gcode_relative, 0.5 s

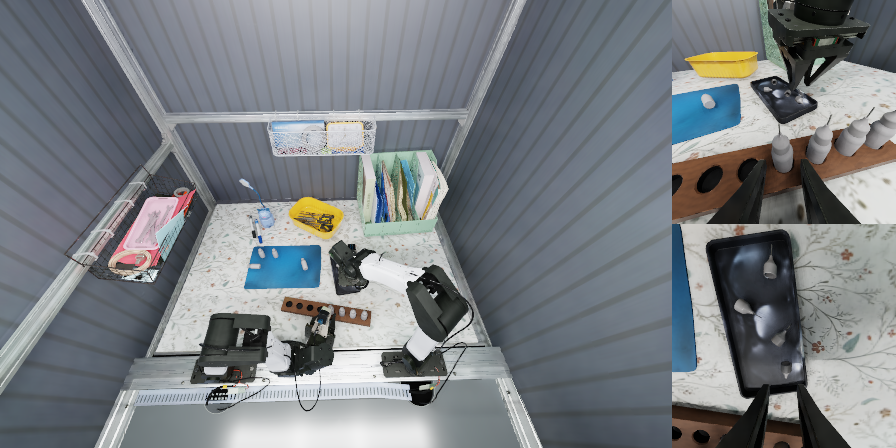R 278 -123 59, 30 -1 -95, -1 -100 1, 27. L 155 -33 37, 89 -36 -28, -39 -92 -3, 37. Camera -130 -60 892, 63 -1 -77, -3 -100 -1

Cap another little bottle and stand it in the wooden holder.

T1 G91 G1 X0.0 Y0.0 Z0.0 A0.0 B0.0 C0.0 S27.7
T2 G91 G1 X0.4 Y43.4 Z23.6 A9.9 B10.8 C-5.1 S41.1
